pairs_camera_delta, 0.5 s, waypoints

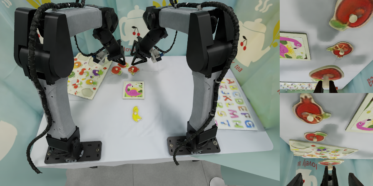R -32 -166 656, -62 46 64, 10 85 -52, 63. L -79 -149 659, 37 47 80, -9 -84 54, 11. Camera 580, 3 -54 -84

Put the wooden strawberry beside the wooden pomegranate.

R: position x=-1 y=+9 z=+8 rotation rx=-2.2 ry=-0.2 rz=+0.4 grip=-1 | L: position x=+4 y=+0 z=+15 rotation rx=-0.5 ry=+0.3 rz=-0.1 grip=-11
